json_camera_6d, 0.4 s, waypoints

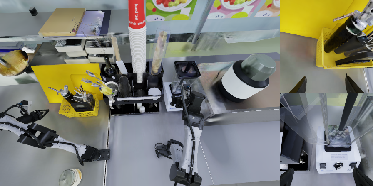R 256 24 756, -2 -40 92, 100 -4 1, 92. L -670 133 822, 29 -29 91, 89 -26 -37, 60. Camera 974, -1 -53 -85
{"right": {"position": [0.256, 0.024, 0.756], "rotation": [-0.036, -0.915, -0.402, 0.999, -0.042, 0.008], "gripper": 0.092}, "left": {"position": [-0.670, 0.133, 0.822], "rotation": [-0.342, -0.921, -0.187, 0.894, -0.257, -0.366], "gripper": 0.060}}

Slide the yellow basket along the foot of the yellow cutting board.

{"right": {"position": [0.256, 0.024, 0.756], "rotation": [-0.035, -0.915, -0.402, 0.999, -0.042, 0.008], "gripper": 0.092}, "left": {"position": [-0.684, 0.160, 0.822], "rotation": [-0.243, -0.965, -0.099, 0.945, -0.213, -0.247], "gripper": 0.060}}
